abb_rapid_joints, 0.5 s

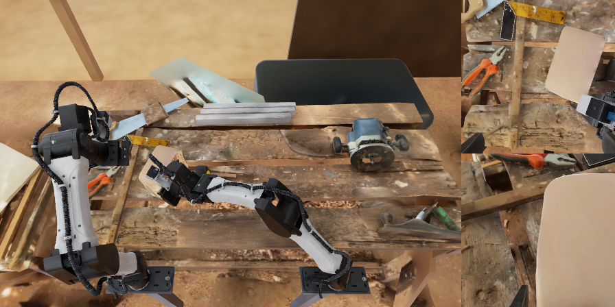R joints 62 136 107 -10 -6 -4, 281 266 85, 26 73 -63, 94 -34 -1, 24. L joints 14 77 98 -83 6 10, 278 361 310, 48 0 -88, 3 -100 1, 94. Camera -179 4 990, 56 2 -83, 0 -100 -2
T_ROB_R: MoveAbsJ [62.5,136.4,107.5,-10.1,-6.2,-4.1], vmax, fine, tool0;
T_ROB_R: g_MoveTo 23.6;
T_ROB_L: MoveAbsJ [13.9,77.2,98.0,-82.9,6.4,10.3], vmax, fine, tool0;
T_ROB_L: g_MoveTo 94.0;

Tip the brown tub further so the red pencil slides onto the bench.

T_ROB_R: MoveAbsJ [62.5,136.4,107.6,-10.6,-6.0,-4.2], vmax, fine, tool0;
T_ROB_R: g_MoveTo 0.0;
